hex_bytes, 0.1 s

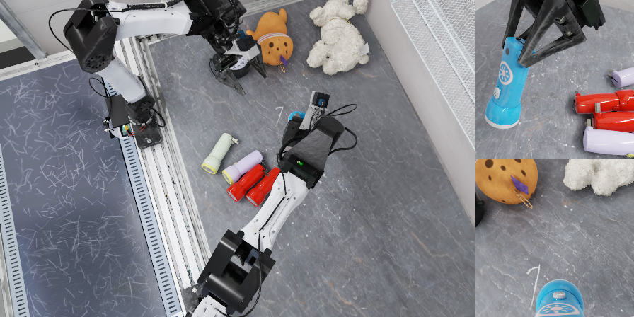R 164 881 388, 7 58 81, 97 14 -18, 38. L 35 853 477, 61 34 -72, -74 -8 -67, 76. Camera 1051, 0 95 31, 100 0 0

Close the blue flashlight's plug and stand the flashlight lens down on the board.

80F83789379675280FFFF7F97F27D883C80F7F22F1
